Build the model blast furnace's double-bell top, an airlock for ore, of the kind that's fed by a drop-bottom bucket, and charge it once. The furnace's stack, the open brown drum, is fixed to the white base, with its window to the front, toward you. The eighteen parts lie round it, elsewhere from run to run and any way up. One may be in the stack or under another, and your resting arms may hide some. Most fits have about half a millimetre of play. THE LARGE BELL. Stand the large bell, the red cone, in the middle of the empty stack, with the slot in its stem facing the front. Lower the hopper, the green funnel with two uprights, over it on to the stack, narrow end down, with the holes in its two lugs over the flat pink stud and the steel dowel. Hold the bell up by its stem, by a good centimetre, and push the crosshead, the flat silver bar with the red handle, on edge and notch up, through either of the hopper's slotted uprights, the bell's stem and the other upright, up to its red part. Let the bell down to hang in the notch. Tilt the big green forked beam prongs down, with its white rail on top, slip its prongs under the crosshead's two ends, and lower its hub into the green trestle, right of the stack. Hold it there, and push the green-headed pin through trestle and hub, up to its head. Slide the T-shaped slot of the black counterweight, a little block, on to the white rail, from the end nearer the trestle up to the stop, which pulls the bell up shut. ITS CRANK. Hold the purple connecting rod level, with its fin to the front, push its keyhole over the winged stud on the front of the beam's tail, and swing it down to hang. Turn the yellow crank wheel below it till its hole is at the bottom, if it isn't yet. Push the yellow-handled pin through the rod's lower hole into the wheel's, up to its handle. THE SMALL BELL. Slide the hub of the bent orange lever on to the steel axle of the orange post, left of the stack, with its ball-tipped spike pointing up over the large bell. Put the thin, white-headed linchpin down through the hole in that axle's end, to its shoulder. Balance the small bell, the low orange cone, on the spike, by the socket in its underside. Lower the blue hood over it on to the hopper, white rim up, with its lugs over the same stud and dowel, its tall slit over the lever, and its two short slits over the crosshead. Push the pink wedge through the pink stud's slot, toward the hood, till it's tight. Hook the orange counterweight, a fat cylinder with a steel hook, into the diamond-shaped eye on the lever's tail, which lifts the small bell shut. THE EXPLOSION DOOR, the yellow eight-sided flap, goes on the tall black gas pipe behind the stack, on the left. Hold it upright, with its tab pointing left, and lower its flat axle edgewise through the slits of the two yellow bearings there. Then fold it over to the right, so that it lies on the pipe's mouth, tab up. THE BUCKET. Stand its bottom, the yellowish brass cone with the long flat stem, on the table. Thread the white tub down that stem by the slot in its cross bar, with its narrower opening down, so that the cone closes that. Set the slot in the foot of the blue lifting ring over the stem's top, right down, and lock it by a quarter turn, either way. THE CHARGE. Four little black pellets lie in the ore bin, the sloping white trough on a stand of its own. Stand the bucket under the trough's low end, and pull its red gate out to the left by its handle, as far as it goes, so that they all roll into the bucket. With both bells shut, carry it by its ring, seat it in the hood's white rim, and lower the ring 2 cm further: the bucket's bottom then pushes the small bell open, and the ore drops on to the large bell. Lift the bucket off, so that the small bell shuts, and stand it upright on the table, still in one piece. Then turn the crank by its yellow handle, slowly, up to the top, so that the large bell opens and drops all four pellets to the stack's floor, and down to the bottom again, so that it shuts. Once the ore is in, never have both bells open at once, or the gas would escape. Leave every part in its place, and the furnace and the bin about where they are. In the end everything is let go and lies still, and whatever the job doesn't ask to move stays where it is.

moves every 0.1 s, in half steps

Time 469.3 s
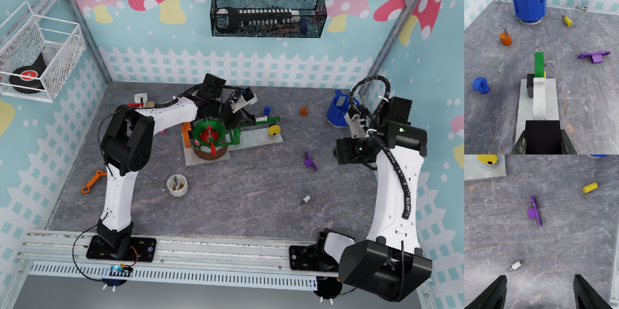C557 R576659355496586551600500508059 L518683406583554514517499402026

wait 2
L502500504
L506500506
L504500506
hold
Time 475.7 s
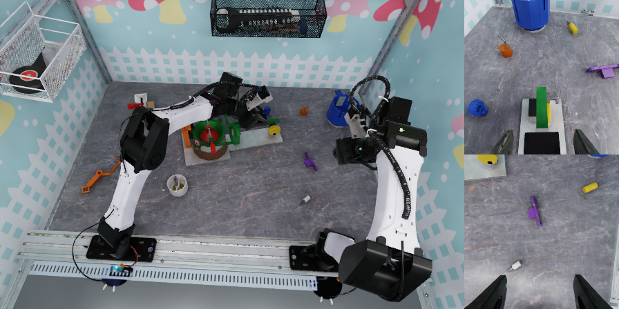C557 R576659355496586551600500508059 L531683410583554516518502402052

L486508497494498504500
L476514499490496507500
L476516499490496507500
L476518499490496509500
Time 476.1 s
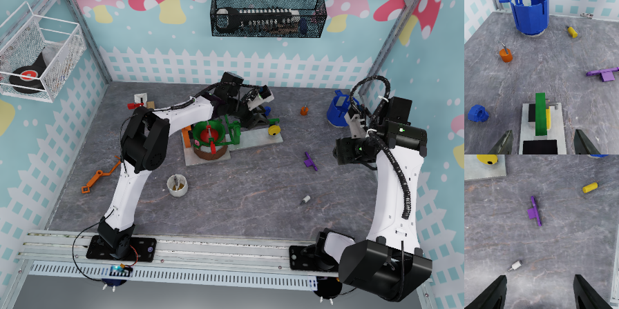C557 R576659355496586551600500508059 L532682410583553516517503402052

L474518497490496509500
L474518497488496509500
L474518497488496509500
L474518497488496509500
L474520497488496509500
L474518497488496509500
L474518497488496509500
L474520497488496509500
L474520497488496509500
L474518497488496509500
L474518497488496509500
L474518497488496509500
R490516507506514498500 L456500493488496509500
R483530513510528493500 L435484490488496509500
R477542517512540493500 L417468477488494509500
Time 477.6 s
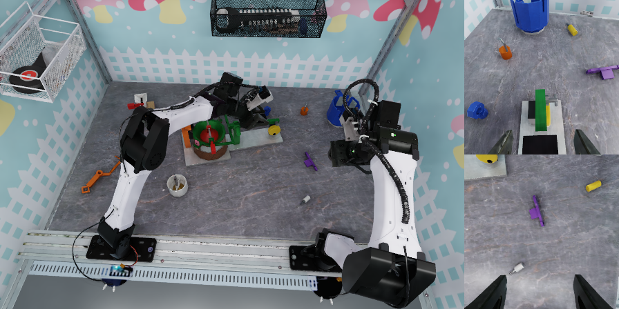C557 R572663355499586551600498505059 L529683410582554516518502402052

R487536525516550491500 L400450470488490509500
R504522528518548493500 L410442469490490507500
R508516530518548493495 L414446465490486507500
R508514528520548493495 L407464457487482511500
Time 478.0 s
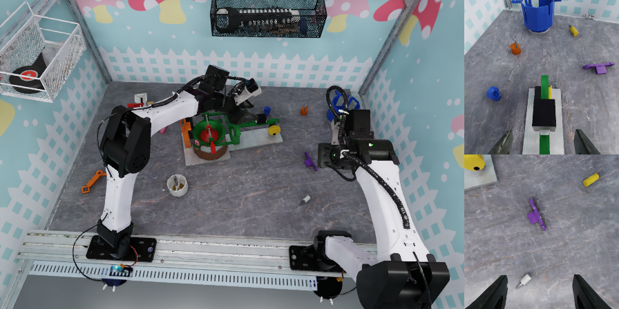C557 R569669358510584553599496489056 L519674407581554520523502403052

R499518526520546493500 L395480452481474515500
R505512520516536495500 L414488467483478513500
R509512520516538493500 L412484469485474511500
R507514522516540493500 L406486465483472513500
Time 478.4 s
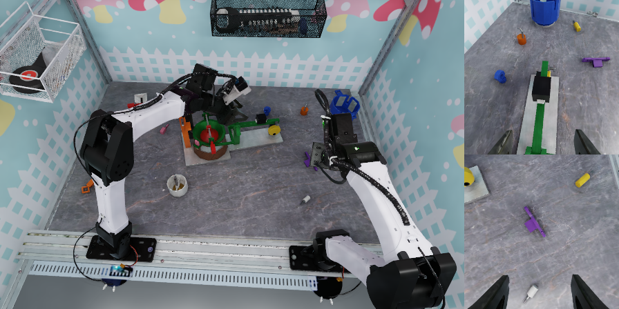C557 R567672361519581556597495475055 L509670403578558525531499405052

R497526520514540491500 L391488456479468515500
R505520516512534493500 L412486467483474513500
R507516516516536493495 L412484465485474511500
R507516518518538493495 L406494459481472513500
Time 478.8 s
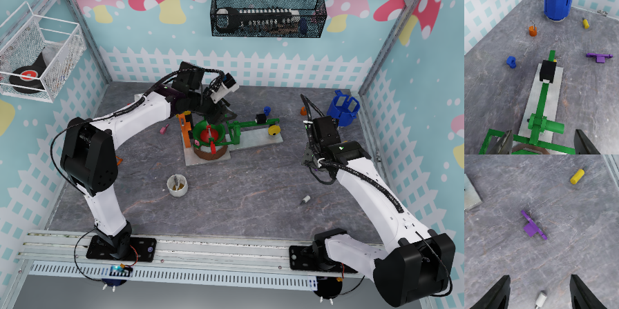C557 R565676363528579555593494463052 L499664399573560532541498409052

R497524518516540491500 L391500450477468515500
R503518514514532491500 L410498459481474513500
R505516514516534491500 L410494459483474513500
R507516514518536491500 L405500455479472513500
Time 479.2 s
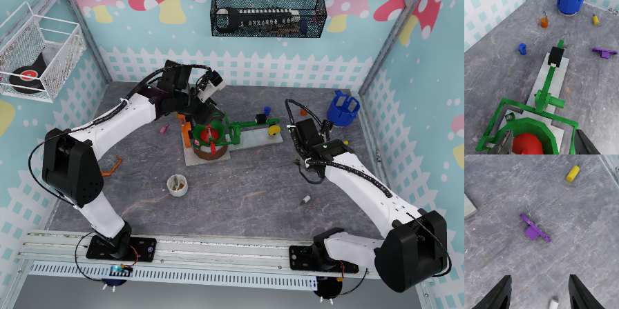C557 R563680366536576554587493451050 L489660396568563538551497414052

R499524516516540491500 L391502448477468515500
R505518512514532491500 L409504453479474513500
R505514512516534491500 L409504451479474513500
R503510514520534491500 L405510447477472515500
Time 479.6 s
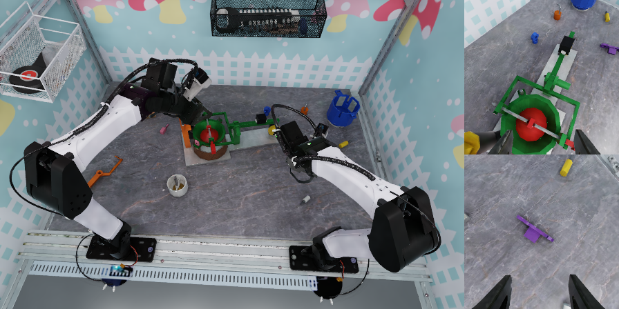C557 R561685368545574550580492440050 L478656392562566543560495420052

R497516516519538489500 L391512442475468515500
R501504514518530491500 L411514449479474513500
R501498518520530491495 L411520445479474513500
R499498516521532489495 L407532443477472513500
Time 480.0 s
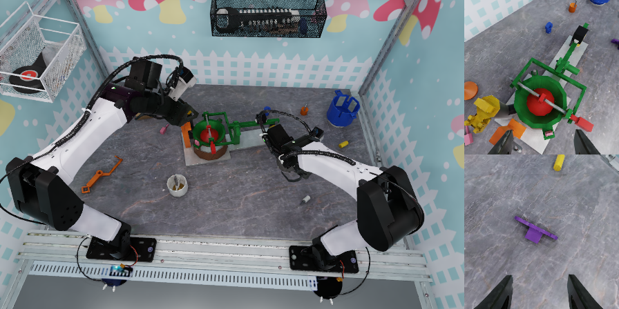C557 R559689371552571547571494430047 L467653388555569547569495428053

R493508518519536487500 L388536438475466515500
R501504510515528487500 L411530445479472513500
R504502508515528487500 L413528443479474511500
R504502508517530487500 L410534441477472511500
